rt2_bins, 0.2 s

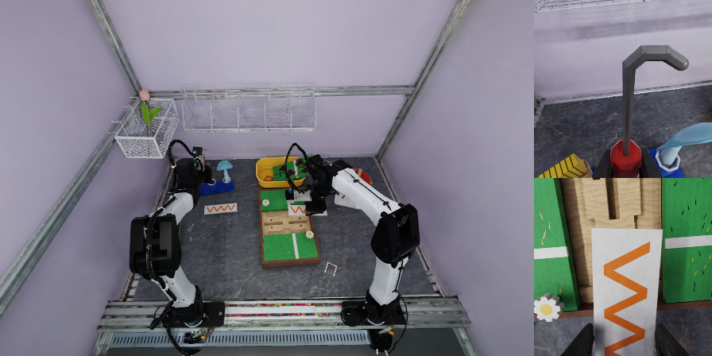R 337 -105 135, 2 23 -97, 100 -3 1, 45. L 521 317 193, 93 -6 -36, -9 -99 -7, 20. Camera -118 54 877, 64 0 -77, -1 -100 -1

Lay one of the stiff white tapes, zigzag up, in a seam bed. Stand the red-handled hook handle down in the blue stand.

0 132 133 129 129 127 134 162 132 128 123 123 121 131 231
